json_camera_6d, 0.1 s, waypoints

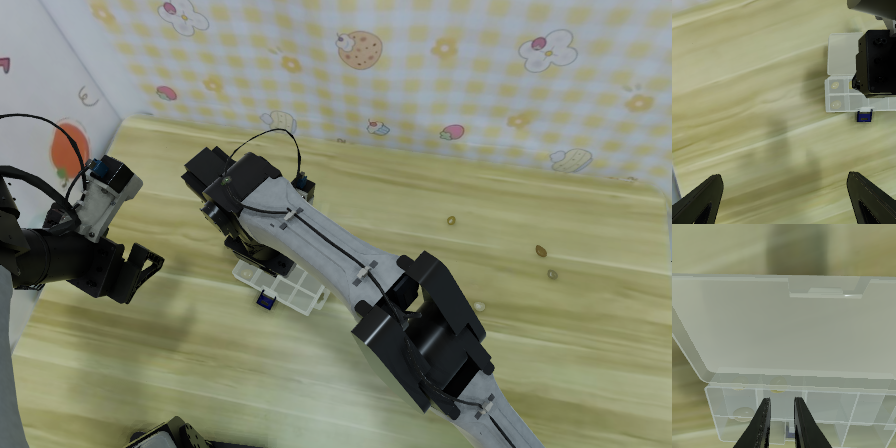R -96 57 739, 2 38 92, 88 43 -20, 19. L -268 31 610, 28 -1 96, 88 42 -25, 91. Camera 723, -5 -41 -91
{"right": {"position": [-0.096, 0.057, 0.739], "rotation": [0.474, -0.818, 0.327, 0.881, 0.430, -0.199], "gripper": 0.019}, "left": {"position": [-0.268, 0.031, 0.610], "rotation": [0.398, -0.909, -0.126, 0.875, 0.417, -0.245], "gripper": 0.091}}

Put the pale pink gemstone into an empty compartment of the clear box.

{"right": {"position": [-0.097, 0.043, 0.713], "rotation": [0.473, -0.817, 0.329, 0.881, 0.431, -0.196], "gripper": 0.018}, "left": {"position": [-0.268, 0.032, 0.610], "rotation": [0.399, -0.908, -0.127, 0.875, 0.419, -0.243], "gripper": 0.092}}
